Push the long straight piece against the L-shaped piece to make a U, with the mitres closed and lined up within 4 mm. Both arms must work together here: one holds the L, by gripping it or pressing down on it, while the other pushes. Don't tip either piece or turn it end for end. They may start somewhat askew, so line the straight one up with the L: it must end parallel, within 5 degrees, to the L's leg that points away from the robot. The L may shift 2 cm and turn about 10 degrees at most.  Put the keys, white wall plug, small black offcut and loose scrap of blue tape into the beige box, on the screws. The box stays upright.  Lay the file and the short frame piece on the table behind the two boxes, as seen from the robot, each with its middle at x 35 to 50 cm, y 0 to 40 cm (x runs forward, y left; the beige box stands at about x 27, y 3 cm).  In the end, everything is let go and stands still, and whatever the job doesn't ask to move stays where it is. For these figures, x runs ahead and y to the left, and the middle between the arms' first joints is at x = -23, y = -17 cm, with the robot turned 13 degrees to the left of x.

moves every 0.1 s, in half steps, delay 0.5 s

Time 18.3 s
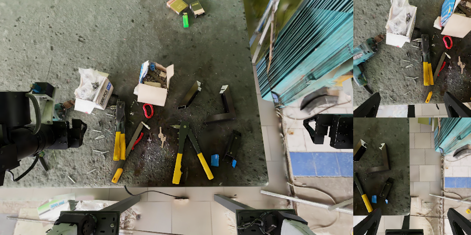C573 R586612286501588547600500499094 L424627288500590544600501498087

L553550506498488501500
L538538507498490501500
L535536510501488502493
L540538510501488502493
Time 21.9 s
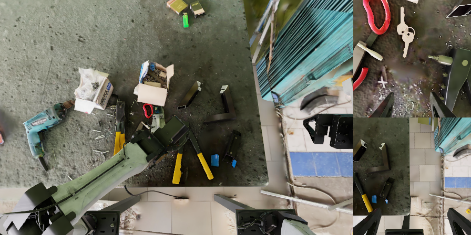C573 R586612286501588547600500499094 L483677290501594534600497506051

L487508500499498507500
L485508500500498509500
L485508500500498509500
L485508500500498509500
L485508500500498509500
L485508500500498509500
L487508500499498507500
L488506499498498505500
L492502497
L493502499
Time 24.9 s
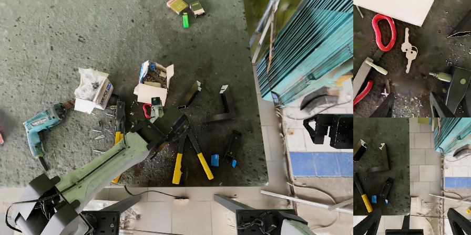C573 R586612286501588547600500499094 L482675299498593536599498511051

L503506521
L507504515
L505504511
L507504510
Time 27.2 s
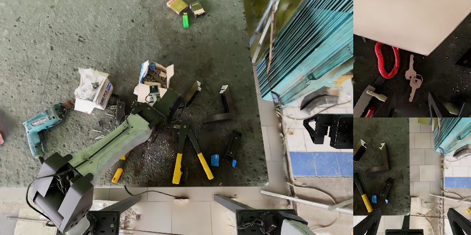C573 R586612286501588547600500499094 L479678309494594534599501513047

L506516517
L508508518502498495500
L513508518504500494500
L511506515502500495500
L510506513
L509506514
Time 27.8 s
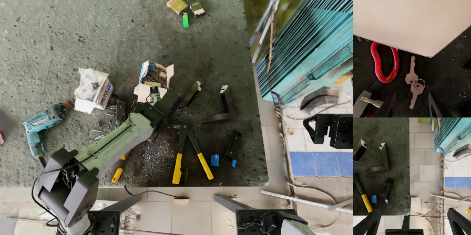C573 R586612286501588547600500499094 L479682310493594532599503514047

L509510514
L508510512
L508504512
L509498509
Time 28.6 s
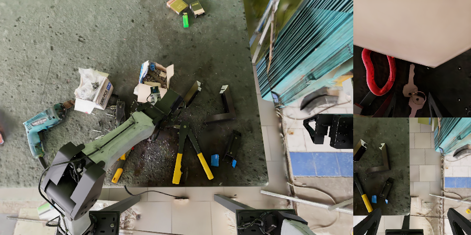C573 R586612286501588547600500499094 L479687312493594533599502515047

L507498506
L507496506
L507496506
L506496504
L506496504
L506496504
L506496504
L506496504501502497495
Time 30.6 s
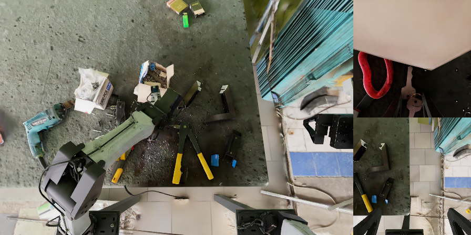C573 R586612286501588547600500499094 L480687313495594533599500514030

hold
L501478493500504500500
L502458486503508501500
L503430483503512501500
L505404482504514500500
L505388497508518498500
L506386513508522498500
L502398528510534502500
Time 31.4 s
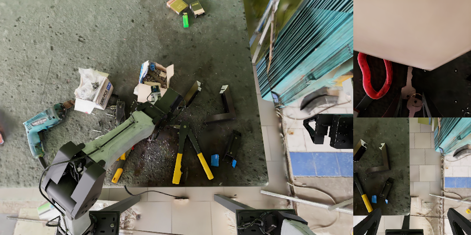C573 R586612286501588547600500499094 L480687313495594533599501514030

L494410536509542505500
L484412551510548507500
L484408565511552506500
L491410570511556506500
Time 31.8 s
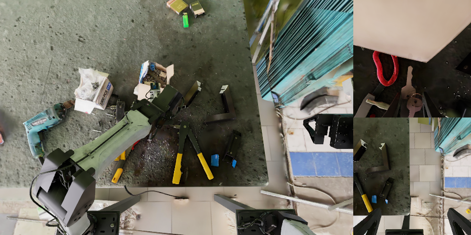C573 R586612286501588547600500499094 L480677313496594534600502508030

L494430564510560508500
L497460556505556511500
L497478550501552513500
L498494549501544511500
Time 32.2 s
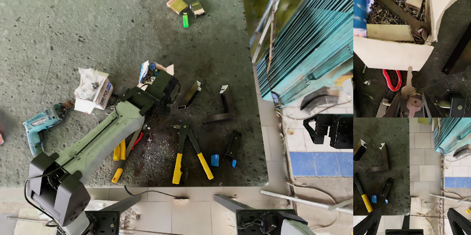C573 R586612286501588547600500499094 L479665321501592539599503490030

L499506547502538508500
L502522534501532506500
L507532525500526504500
L513534518501522502500
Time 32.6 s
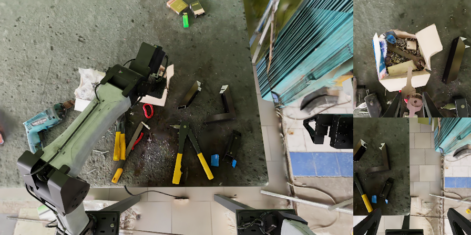C573 R586612286501588547600500499094 L477652334510589545594506467030

L516530521504518498500
L518524525507514497500
L515528524506512495500
L513524518505508496500
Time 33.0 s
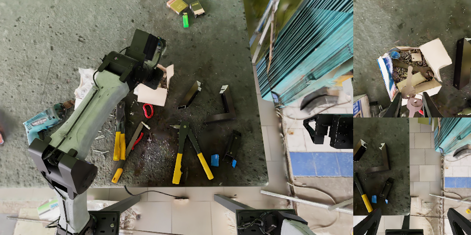C573 R586612286501588547600500499094 L476654342513589544587511452030

L513528514503508497500
L512528512503508497500
L512528512503508497500
L509524509501506497500
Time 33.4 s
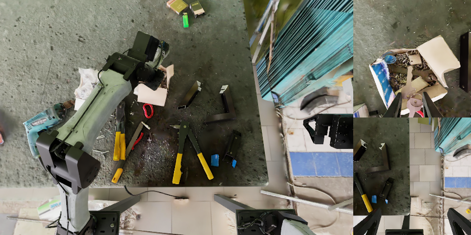C573 R586612286501588547600500499094 L477659344515589543583512446030

L509522511
L509520509
L511520510503504497500
L509518511503506497500
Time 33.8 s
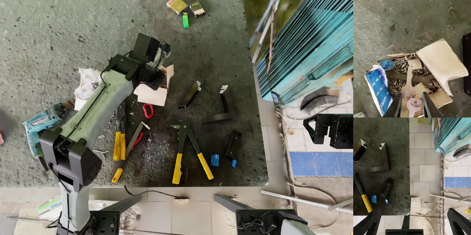C573 R586612286501588547600500499094 L477662346516589543581513443030

L509514509503506497500
L507514506
L506510504
L507508501
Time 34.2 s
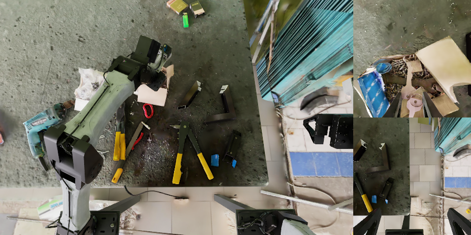C573 R586612286501588547600500499094 L478666346516589542580513442030

L507508501
L507508501
L507508501
L507508501
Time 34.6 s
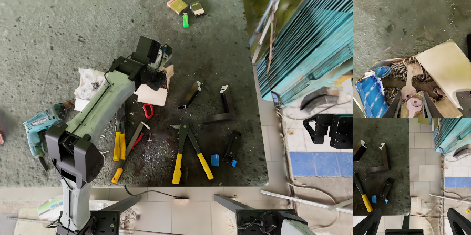C573 R586612286501588547600500499094 L478667347517589543579513441030

L507508501
L505508502
L504506500
L503504501
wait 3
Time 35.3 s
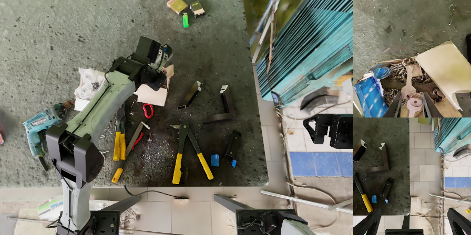C573 R586612286501588547600500499094 L479667347518588543579513440030

L500500500500500500514
L500502500500500500514
L500502500500500500510
hold
hold
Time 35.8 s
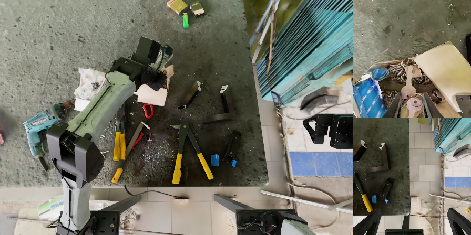C573 R586612286501588547600500499094 L479668348519588543579512440030

hold
L496482491499498503500
L492462484500496504500
L488436475499492507500
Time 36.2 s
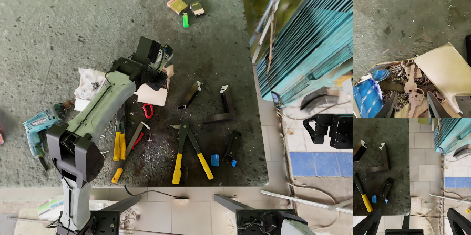C573 R586612286501588547600500499094 L479667348519588543579512440043

L486410469502490508500
L485394472505488506500
L485390472507488506500
L472408469507490506500
L458428466507490506500
L433448460507482515500
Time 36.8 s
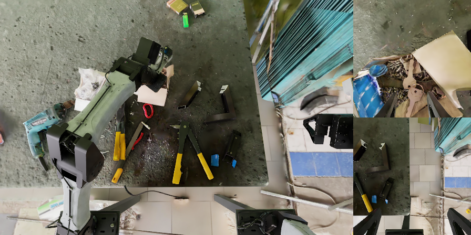C573 R586612286501588547600500499094 L478668346517590540579512440043

L417458459506474523500
L428458478509474520500
L422458483512472521500
L415460478512472521500
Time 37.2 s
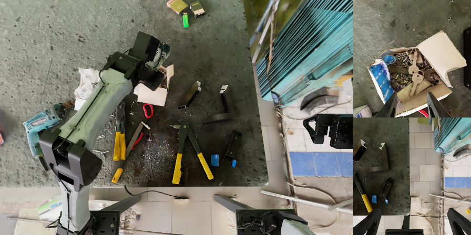C573 R586612286501588547600500499094 L475660343513591540581515443043

L404462469511470524500
L399462476512468525500
L398464483514466526500
L408470487514470525500
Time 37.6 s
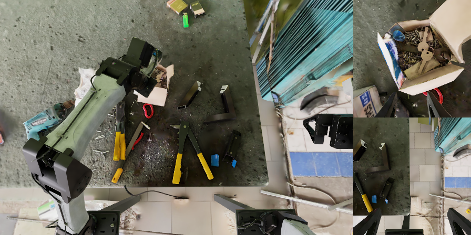C573 R586612286501588547600500499094 L466659337501592539583521448043

L410486495512470525495
L412494505514470525495
L412500510514470525490
L418512513513470527490
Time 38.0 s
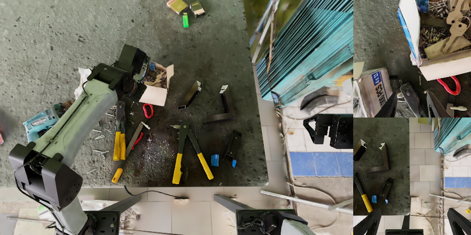C573 R586612286501588547600500499094 L454661332486592538585531457043

L431518517510472526490
L448518515508478523490
L459520510505482520490
L462514509506484517490
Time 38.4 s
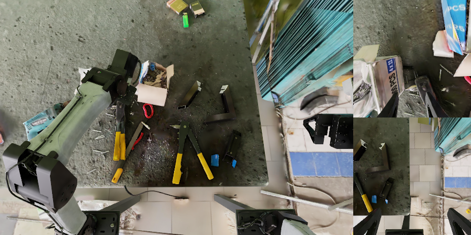C573 R586612286501588547600500499094 L441664331471589536585541468037

L469502505506486513490
L473506504505488511491
L477506502505490511493
L477510502504490509495
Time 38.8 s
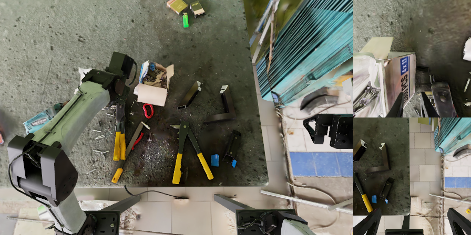C573 R586612286501588547600500499094 L433669333460585534584549477023

L479508498504492509495
L481508498504492509500
L484506499504492509500
L487506500504492509500
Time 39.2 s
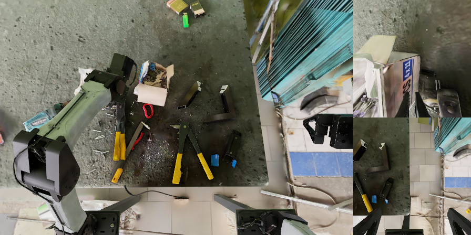C573 R586612286501588547600500499094 L430672334456583534583552480008

L487508500504492509500
L486504498502492508505
L488500497502492508500
L488494497503492507500
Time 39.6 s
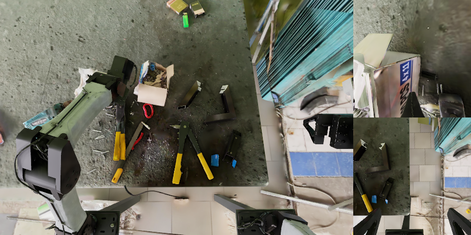C573 R586612286501588547600500499094 L429675334455583533583553481000

L488490497503494507500
L488488499503494507500
L488488497503494507500
L488488497503494507500
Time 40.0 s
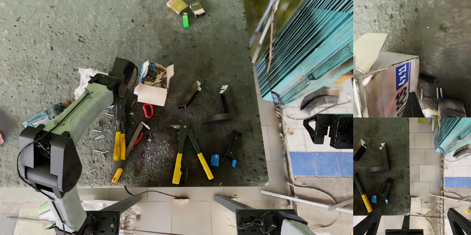C573 R586612286501588547600500499094 L429677334454582533582554482000

L488488497503494507500
L488488497503494507500
L487488495502494508500
L487488495502494508500
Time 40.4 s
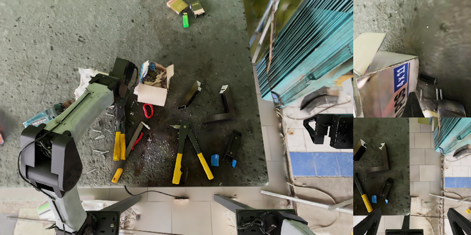C573 R586612286501588547600500499094 L429678335454582533582554482000

L487488495502494508500
L487488495502494508500
L489500496501494506500
L494512496497496503500
L498524496496498500500
L500530496495498498500
L501522497
L501520497
L502520499
L502522499
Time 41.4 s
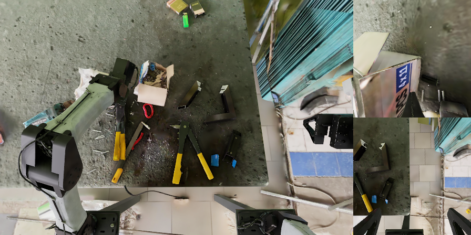C573 R586612286501588547600500499094 L428678335452581533582555483000

L502524499
L502526499
L502526499
L502518499
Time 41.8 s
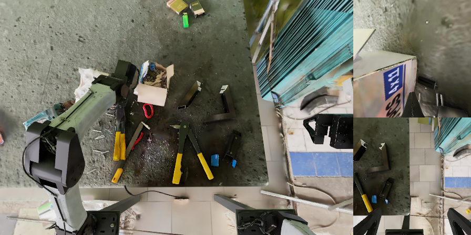C573 R586612286501588547600500499094 L428681334451582531582555483000

L502512499
L502506499
L501506497
L501506497
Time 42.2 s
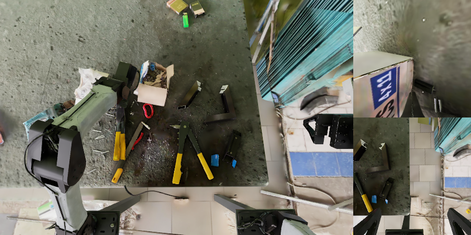C573 R586612286501588547600500499094 L428684334451582531582555483000

L501506497
L501504497
L501504497
L501504497
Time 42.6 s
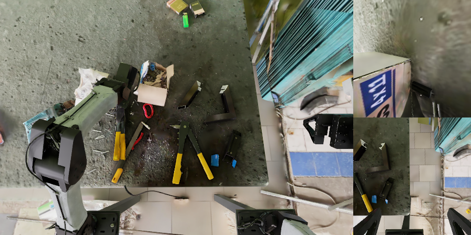C573 R586612286501588547600500499094 L428685334451582531582555483000

L501504497
L501504497
L501504497
L502504499
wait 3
L508500507502502495500
L514500511504502489500
L522498519509502485500
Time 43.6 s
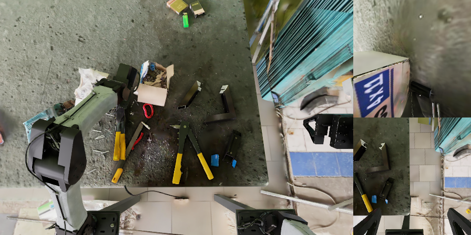C573 R586612286501588547600500499094 L428686334452582531582554483000

L529498524510502480500
L531496530513502476500
L538496535516504473500
L545496541519504469500
L552496546522506466500
L557494553522508461500
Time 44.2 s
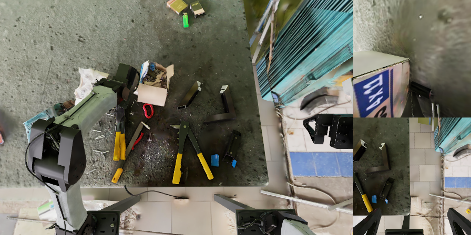C573 R586612286501588547600500499094 L428686334453583530583554484000

L564494557524510456500
L566494558524512456500
L572494561525512453500
L566494553522512461500
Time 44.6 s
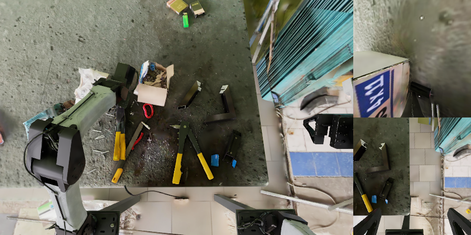C573 R586612286501588547600500499094 L428686334455584530585551485000

L563492546519512465500
L547492531512510474500
L538494524510510478500
L532494523508508479500
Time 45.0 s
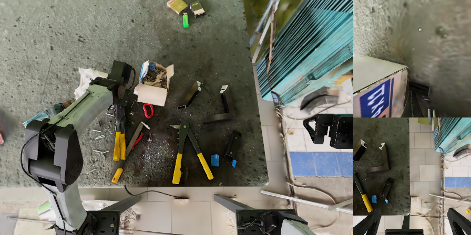C573 R586612286501588547600500499094 L430687337464587534590542487000

L525494521509508481500
L519494518507506486500
L515494513505504491500
L511494510504504494500
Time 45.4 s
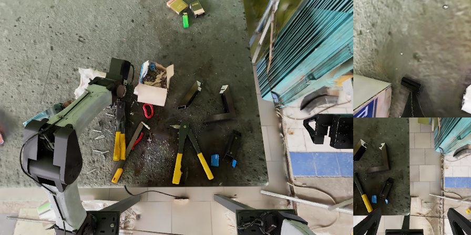C573 R586612286501588547600500499094 L437687343480589542595528486000

L509494509
L507494510
L504494509
L504494509
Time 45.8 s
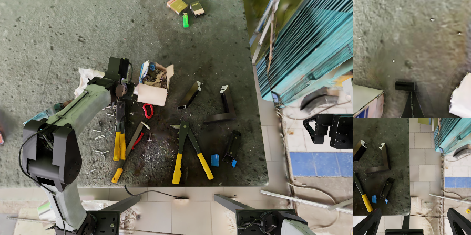C573 R586612286501588547600500499094 L440686345488589544597521485000

L504494509
L504494509
L504494509
L504494509
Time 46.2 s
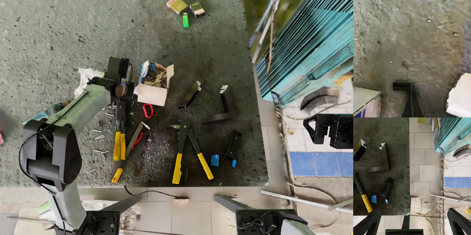C573 R586612286501588547600500499094 L441687345489589544597519484000

L504494509
L504494509
L503494507
L503494507
L503496505
L502496504
L502496504
L502496504
L502496504
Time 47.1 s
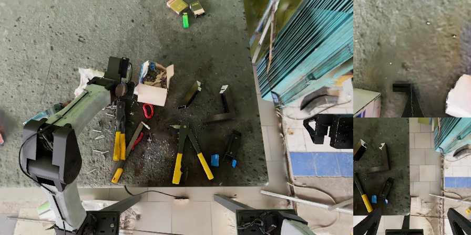C573 R586612286501588547600500499094 L441686345490589544597519484000

L502496504
L502496504
L502496504
L502496504
L502496504
L502496504
L502480499504494500500
L502464495507488497500
L502448490509482496500
L502430486514478496500
L503414479516474497500
L505406473518472496500
L507416468519466493514
L505432463519460493512
L504448456521454493524
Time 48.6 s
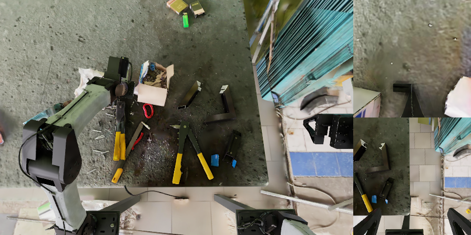C573 R586612286501588547600500499094 L441685345490589545598517489000

L506456455523450492516
L503460468522460494509
L498460481523460494515
L494462487525458493514
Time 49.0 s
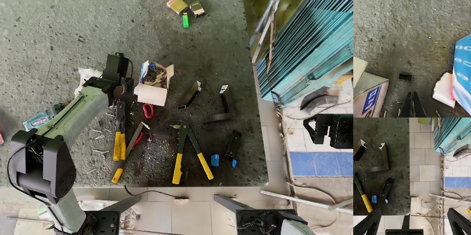C573 R586612286501588547600500499094 L443675343487585551599514502008

L490472492523460494508
L485480496522466496500
L489482501519474498500
L486486504517480499500
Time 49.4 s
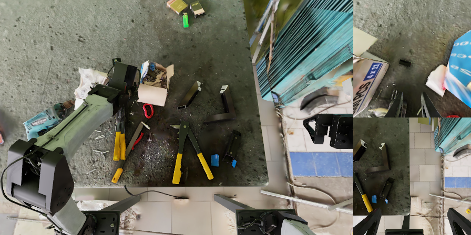C573 R586612286501588547600500499094 L445673337480583553597510520030

L487490506513484500500
L487496506512486501500
L488502503508488503500
L491504500506490504500
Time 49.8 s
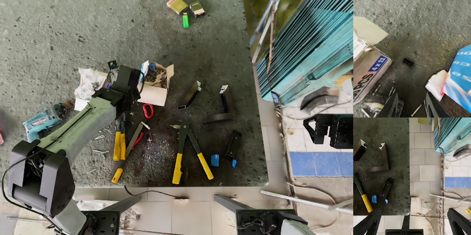C573 R586612286501588547600500499094 L444673337475580555593504537041

L491508495503492505500
L490506493501494506500
L492504493501496506500
L492504493501496506500
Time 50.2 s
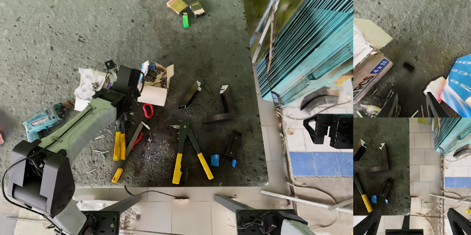C573 R586612286501588547600500499094 L444671339473577558591500542041

L492504493501496506500
L492504493501496506500
L492504493501496506500
L491504491501496506500
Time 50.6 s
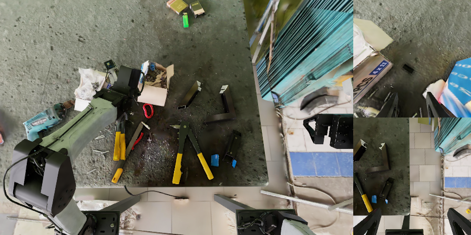C573 R586612286501588547600500499094 L444672339473576559590499544041

L491506491499496507500
L491506491499496507500
L491506491499496507500
L491504491499496507500
L491504491499496507500
L491504491499496507500
L487510500502500508500
L482516508505502511500
L478522519508506512500
L474524525509508516500
L472522530511510515500
L476518533512510516500
L480516529510508513500
L483516525509506509500
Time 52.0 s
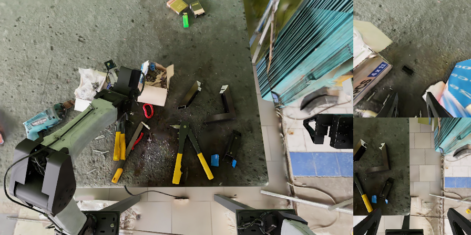C573 R586612286501588547600500499094 L444673340472575560590499543041

L485520520505504506500
L484522518503502505500
L487526515
L491520513
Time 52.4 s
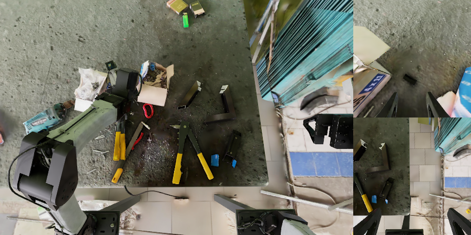C573 R586612286501588547600500499094 L441677344471571564592502539041

L493512514
L494506516
L495504518
L495506518
